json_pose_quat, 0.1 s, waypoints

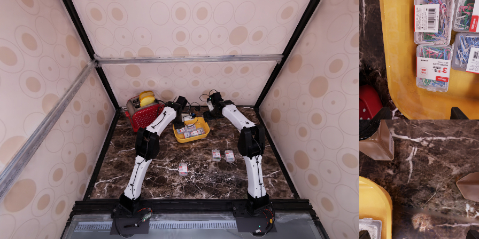R 538 -158 107, 46 7 -89, 26 -96 6, 88. L 487 67 100, 32 -8 -94, -92 -24 -30, 61. Camera -140 57 880, 65 0 -76, 0 -100 -1
{"right": {"position": [0.538, -0.158, 0.107], "rotation": [0.004, -0.961, -0.135, -0.239], "gripper": 0.088}, "left": {"position": [0.487, 0.067, 0.100], "rotation": [0.071, -0.773, 0.612, -0.153], "gripper": 0.061}}

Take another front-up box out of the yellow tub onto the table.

{"right": {"position": [0.535, -0.170, 0.121], "rotation": [-0.001, -0.959, -0.134, -0.250]}, "left": {"position": [0.494, 0.059, 0.099], "rotation": [0.074, -0.772, 0.611, -0.158]}}
